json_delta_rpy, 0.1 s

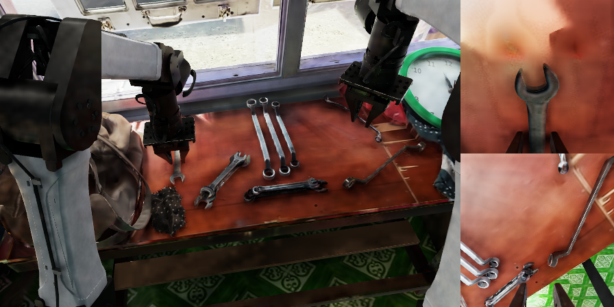R 385 -186 130, -1 1 -100, -53 -85 0, 24. L 368 184 13, 0 0 -100, 19 -98 0, 25. Camera -80 0 553, 65 9 -75, 9 -100 -5

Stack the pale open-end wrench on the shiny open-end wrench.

{"left": {"position": {"x": -0.7, "y": -0.7, "z": -0.6}, "grip": 0.24}}
